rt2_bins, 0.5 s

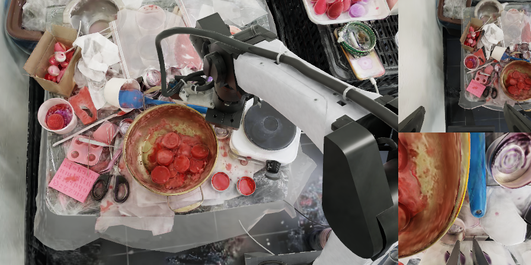R 333 -101 37, 0 -4 -100, 94 -33 1, 12. L 277 273 317, 47 -2 -88, -1 -100 2, 92. Camera 106 6 678, 29 -8 -95, -9 -99 5

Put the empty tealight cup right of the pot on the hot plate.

0 128 129 124 128 127 128 218 128 128 128 128 128 128 0
